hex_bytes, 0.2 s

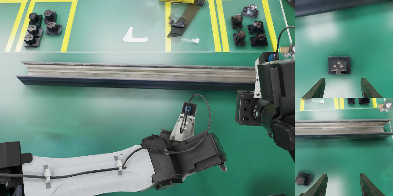R 212 532 244, 6 82 57, 100 -1 -9, 54. L 54 629 186, 20 81 55, 96 -4 -29, 58. Camera 699, -5 89 44, 100 6 0

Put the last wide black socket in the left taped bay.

8008008008008008006917ED7EB8F78027FB8105DA
